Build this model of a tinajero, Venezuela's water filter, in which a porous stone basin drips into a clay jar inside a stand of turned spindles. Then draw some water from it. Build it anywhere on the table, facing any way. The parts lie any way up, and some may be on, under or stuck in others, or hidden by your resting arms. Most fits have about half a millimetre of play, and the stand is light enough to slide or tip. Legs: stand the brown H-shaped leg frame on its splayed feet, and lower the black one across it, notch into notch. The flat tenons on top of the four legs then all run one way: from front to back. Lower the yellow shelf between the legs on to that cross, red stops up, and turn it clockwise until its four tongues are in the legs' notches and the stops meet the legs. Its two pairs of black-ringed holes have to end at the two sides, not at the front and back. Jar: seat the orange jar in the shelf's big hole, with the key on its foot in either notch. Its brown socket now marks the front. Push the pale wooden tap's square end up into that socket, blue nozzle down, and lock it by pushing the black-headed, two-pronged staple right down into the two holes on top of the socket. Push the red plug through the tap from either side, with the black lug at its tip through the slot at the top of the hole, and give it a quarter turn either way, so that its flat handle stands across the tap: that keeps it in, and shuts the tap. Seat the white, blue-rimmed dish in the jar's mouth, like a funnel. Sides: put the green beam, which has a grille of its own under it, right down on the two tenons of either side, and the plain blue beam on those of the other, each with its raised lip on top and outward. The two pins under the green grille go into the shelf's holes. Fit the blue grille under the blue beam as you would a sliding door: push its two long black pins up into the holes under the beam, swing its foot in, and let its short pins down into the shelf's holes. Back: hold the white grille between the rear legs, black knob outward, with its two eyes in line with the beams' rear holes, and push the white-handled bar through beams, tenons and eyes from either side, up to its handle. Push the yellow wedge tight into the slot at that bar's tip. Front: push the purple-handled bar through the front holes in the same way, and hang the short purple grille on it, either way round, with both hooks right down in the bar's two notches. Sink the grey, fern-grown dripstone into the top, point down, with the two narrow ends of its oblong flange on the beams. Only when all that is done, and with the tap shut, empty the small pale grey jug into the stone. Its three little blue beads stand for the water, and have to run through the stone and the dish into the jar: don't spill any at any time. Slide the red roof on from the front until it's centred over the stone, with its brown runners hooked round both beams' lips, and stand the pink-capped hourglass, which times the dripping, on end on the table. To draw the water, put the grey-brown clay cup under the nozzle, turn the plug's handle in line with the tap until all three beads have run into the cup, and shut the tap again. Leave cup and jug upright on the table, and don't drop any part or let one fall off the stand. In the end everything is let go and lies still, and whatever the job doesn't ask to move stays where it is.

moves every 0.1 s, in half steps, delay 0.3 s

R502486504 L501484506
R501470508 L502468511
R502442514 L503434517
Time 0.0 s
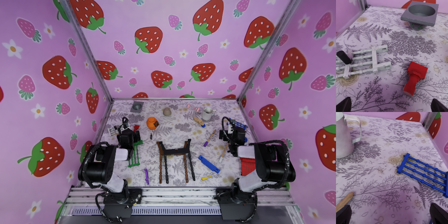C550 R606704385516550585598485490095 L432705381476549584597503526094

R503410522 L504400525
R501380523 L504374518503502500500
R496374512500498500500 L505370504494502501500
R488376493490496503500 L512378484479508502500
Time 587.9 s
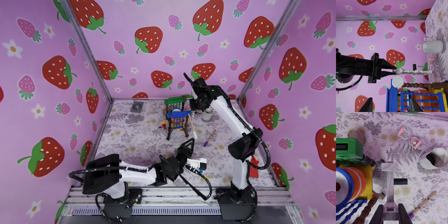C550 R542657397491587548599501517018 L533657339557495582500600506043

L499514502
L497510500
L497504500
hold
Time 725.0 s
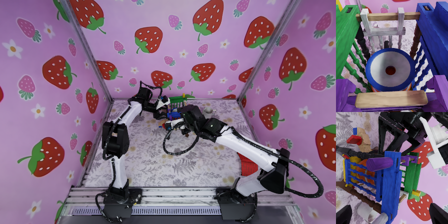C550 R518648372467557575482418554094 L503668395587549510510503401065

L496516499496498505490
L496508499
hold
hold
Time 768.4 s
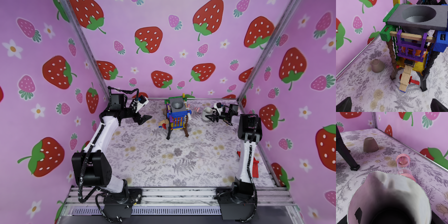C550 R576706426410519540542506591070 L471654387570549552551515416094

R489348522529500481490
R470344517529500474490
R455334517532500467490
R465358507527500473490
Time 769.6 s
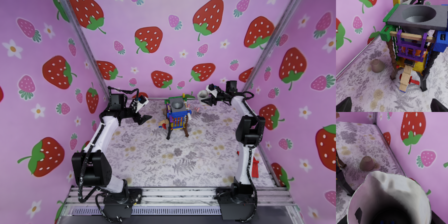C550 R559665430418539542534474591070 L471654387570549552551515416094

R458378439527506463490
R465382437526508462490
R475402439524514463490
R483410443523518462490
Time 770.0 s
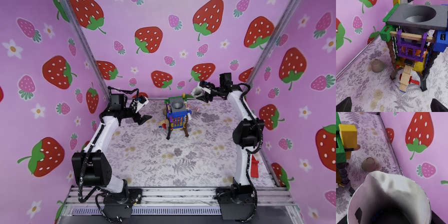C550 R546651423427553544525461588070 L471654387570549552551515416094

R481412441524516468490
R492418457522512477490
R502420467523514482490
R506424472523516485490
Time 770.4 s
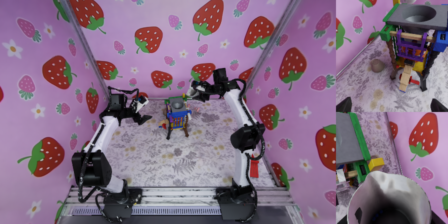C550 R539646415439564547519454587070 L471654387570549552551515416094

R506424472524518488490
R503420470524514491490
R500426473524512495490
R505438479521514498490
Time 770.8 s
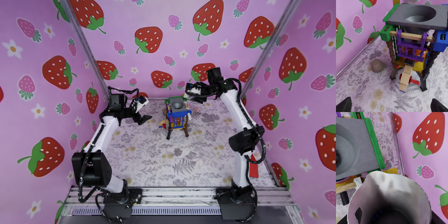C550 R537644411448569551517450585070 L471654387570549552551515416094

R509448484518514499490
R507446488522514501490
R503440492525514503490
R503434492524512505490
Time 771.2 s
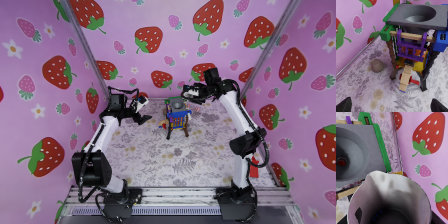C550 R535643406453571552515448584070 L471654387570549552551515416094

R504426498526512509490
R508422503526510509490
R510424503524510511490
R509424502523508509490
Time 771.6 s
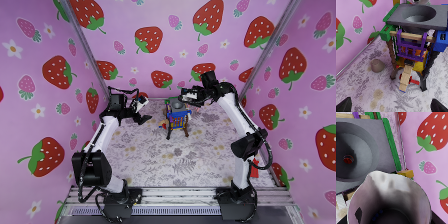C550 R534645405456573553515447584070 L471654387570549552551515416094

R509424502523508509490
R509426502523506509490
R507430500523506509490
R504444501518504509490
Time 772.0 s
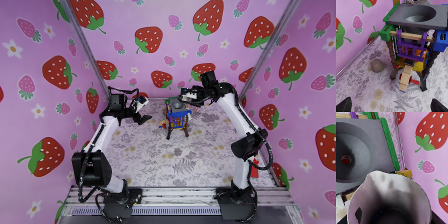C550 R535645405457572555516447583070 L471654387570549552551515416094

R500472503509502504490
R498500506
R497518508
R497518508
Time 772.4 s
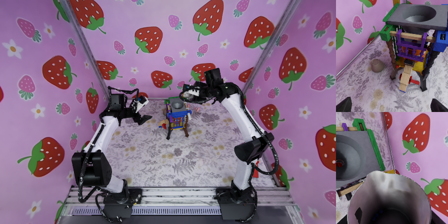C550 R536633404455563563521438576070 L471654387570549552551515416094

R495518506
R496518505
R498512503
R500504500
hold
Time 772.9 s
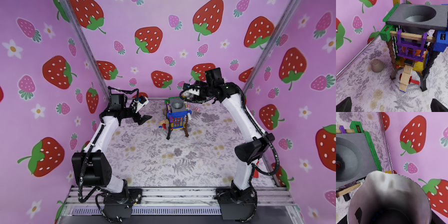C550 R535635405456564563521439577070 L471654387570549552551515416094

hold
hold
hold
hold
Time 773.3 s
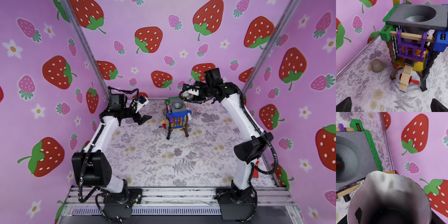C550 R535635405456564563520439577070 L471654387570549552551515416094

hold
hold
hold
R497502500504498495490
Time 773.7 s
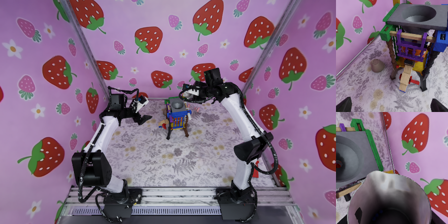C550 R535636405456565562520440577070 L471654387570549552551515416094

R494504501506496489490
R490508500509494482490
R488510499512490474490
R490514500513490469490
R492514501513490465490
R494514501514490463490
R496514502516490462490
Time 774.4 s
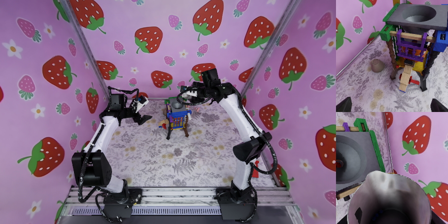C550 R533636404459566563511435575070 L471654387570549552551515416094

R497516500516490462490
R499516502516490462490
R500516503514494463490
R500516503514498463490
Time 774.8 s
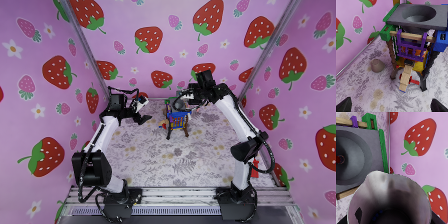C550 R530637404466567565496429570070 L471654387570549552551515416094

R499516504513502465490
R501516506512502467490
R504516505513504469490
R506510505513504469490
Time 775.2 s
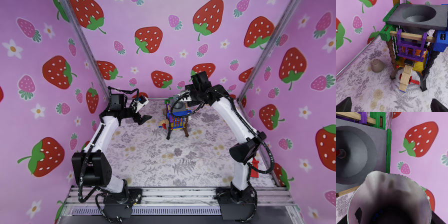C550 R528638402473567569482426565070 L471654387570549552551515416094

R506508505513504472490
R506508505512504474490
R505508506511504476490
R507508508509504477490
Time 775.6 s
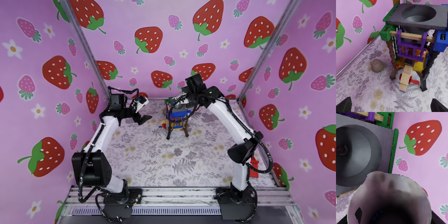C550 R527638402481566572472426561070 L471654387570549552551515416094

R504510508509504477490
R504508508510504480490
R504506508509504482490
R504506508510504483490
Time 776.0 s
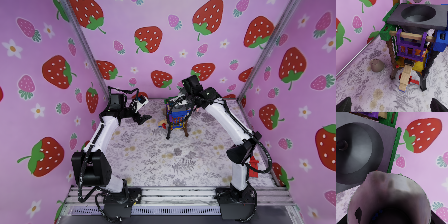C550 R527638401487565575466426558070 L471654387570549552551515416094

R504508508509504482490
R504508508509504482490
R502508507507504483490
R504508508507504483490
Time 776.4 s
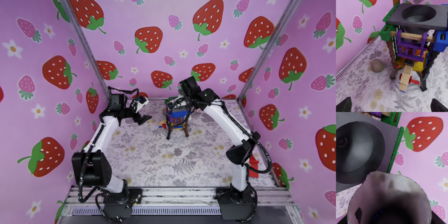C550 R526638401491563577461426555070 L471654387570549552551515416094

R504508508507504483490
R504508508507504483490
R502506507509504482490
R502508507509504482490
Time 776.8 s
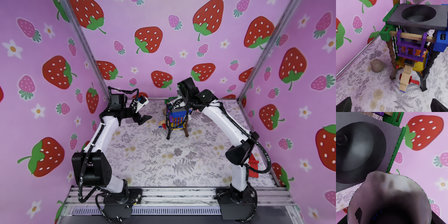C550 R525638401494561579457427553070 L471654387570549552551515416094

R502508507509504482490
R502506507507506483490
R505508506507506483490
R505508506507506483490
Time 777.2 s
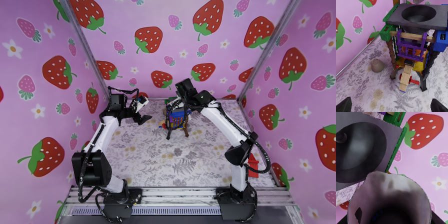C550 R525637401497559581453428551070 L471654387570549552551515416094

R505502506510504483490
R505500506510504483490
R504502505509504482490
R505500504509506482490
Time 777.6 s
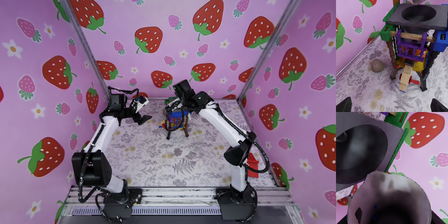C550 R524637401500557582449429549070 L471654387570549552551515416094

R505500504509506482490
R504500505509506482490
R505498506508506486490
R508496506507506490490
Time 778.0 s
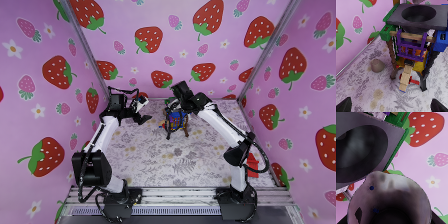C550 R523637400504555584445431547070 L471654387570549552551515416094

R510494507506506495490
R510494507506504495490
R510494507506504495490
R508496506505504496490
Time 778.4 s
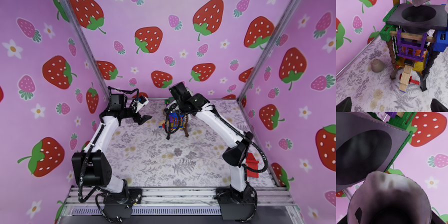C550 R523637400506554584442433547070 L471654387570549552551515416094

R508500503
R506504499
R504504498
R504502498
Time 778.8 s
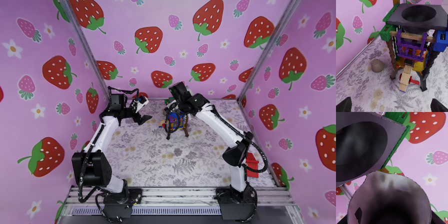C550 R523636401508551586442432546070 L471654387570549552551515416094

R501496498
R501496498
R502494497
R502494497
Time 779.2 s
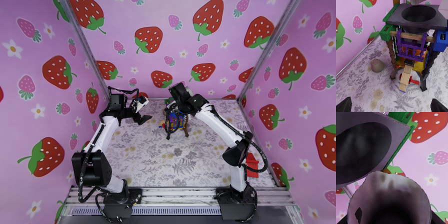C550 R523637401509552585442433546070 L471654387570549552551515416094

R501494498
R501494498
R501494498
R501494498
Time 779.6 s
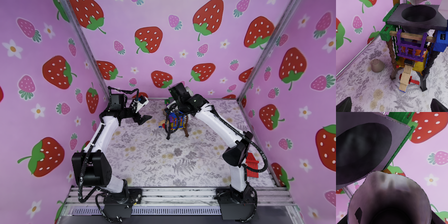C550 R523637401509552585442433546070 L471654387570549552551515416094

R501496498
R501496498
R501494498
R506496502496500505490
R512498504494502511490
R514496505490500520490
R515498506487500528490
R515498506484500535490
R510500503482500539490
R506504499480498540490
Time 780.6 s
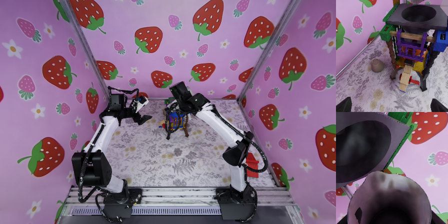C550 R525637402506554584445432548070 L471654387570549552551515416094

R501506498480498540490
R501510498479496542490
R501504498481496543490
R502496497481498546490
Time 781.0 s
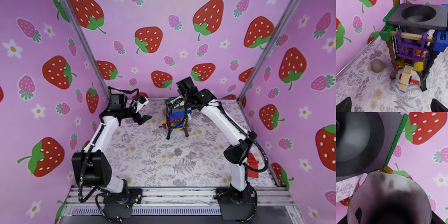C550 R528637403498561579457428554070 L471654387570549552551515416094

R502492497481498546490
R499492494480496545490
R498492496480496545490
R498490496482498544490
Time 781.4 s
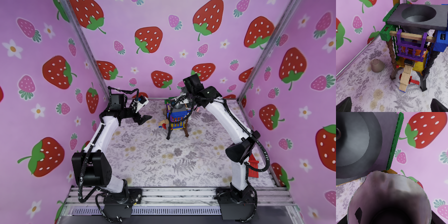C550 R530639404487566574470426561070 L471654387570549552551515416094

R498490493482502544490
R499490492482504544490
R499488492482506544490
R500490493482508544490
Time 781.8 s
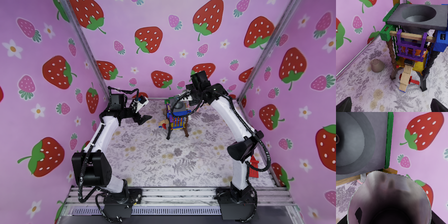C550 R533638406476568569484427567070 L471654387570549552551515416094

R499494494481508546490
R498498496482508544490
R497494498484508545490
R493488500488506541490
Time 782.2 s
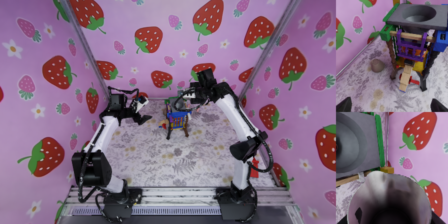C550 R535637405468568566500431572070 L471654387570549552551515416094

R492486501491504536490
R487486501494502528490
R487490498496500519490
R487492498497498515490
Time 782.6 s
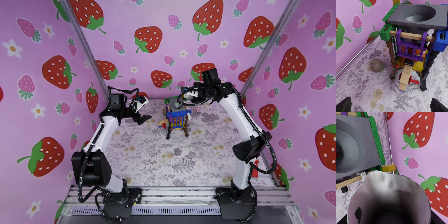C550 R537637405462567564515437576070 L471654387570549552551515416094

R488492499498498513490
R488492499499496512490
R488492499499496512490
R493494500500498510490
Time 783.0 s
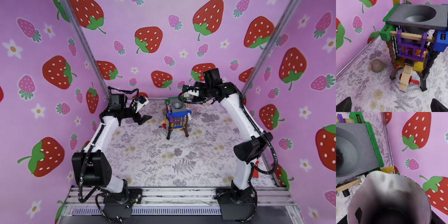C550 R537637405460566563518438577070 L471654387570549552551515416094

R494496501501498506490
hold
hold
hold
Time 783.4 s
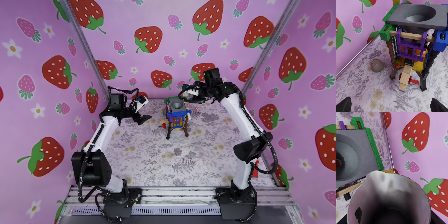C550 R535636405456565562520440577070 L471654387570549552551515416094

hold
hold
R517506490494500501490
R530510483490500500490
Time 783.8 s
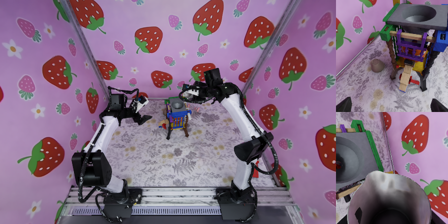C550 R535636405455564562520439577070 L471654387570549552551515416094

R552526474482498507490
R565538466477498511490
R548538468478496509490
R541542478479496515490
R539548484479496522490
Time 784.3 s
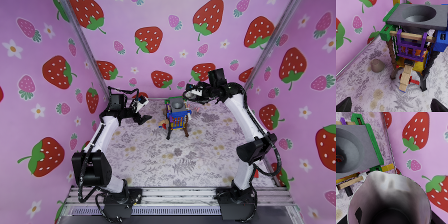C550 R543638403454566559524445580070 L471654387570549552551515416094

R539556484478496523490
R546556499480502527490
R543550509486506532490
R534544510488506533490
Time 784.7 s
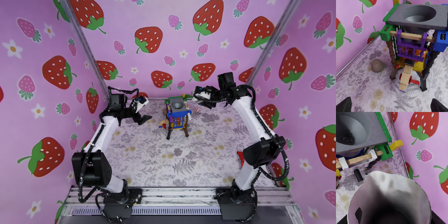C550 R553646400450569553529456585070 L471654387570549552551515416094

R534542518491508533490
R534540528495508534490
R535544530497510535490
R537550534497512535490
